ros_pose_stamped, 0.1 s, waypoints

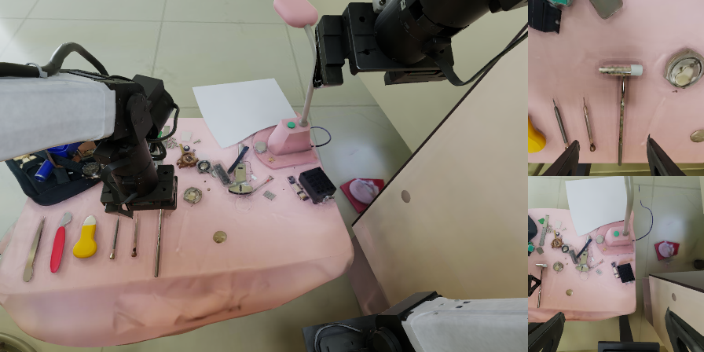R 277 -173 318, 48 0 -88, 2 -100 1, 92. L 273 119 52, 0 1 -100, -5 -100 -1, 59. Camera -1 12 531, 55 -18 -81, -17 -98 10
right_pose: {position: {x: 0.2768, y: -0.1726, z: 0.3175}, orientation: {x: 0.969, y: 0.008, z: 0.248, w: 0.001}}
right_gripper: {position: 0.0917}
left_pose: {position: {x: 0.2732, y: 0.1191, z: 0.0521}, orientation: {x: -1.000, y: 0.023, z: 0.002, w: 0.003}}
left_gripper: {position: 0.0588}

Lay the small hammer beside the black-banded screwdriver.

right_pose: {position: {x: 0.2769, y: -0.1725, z: 0.3177}, orientation: {x: 0.968, y: 0.008, z: 0.249, w: 0.001}}
right_gripper: {position: 0.0918}
left_pose: {position: {x: 0.2693, y: 0.1497, z: 0.1247}, orientation: {x: -0.995, y: 0.009, z: -0.096, w: -0.002}}
left_gripper: {position: 0.0918}
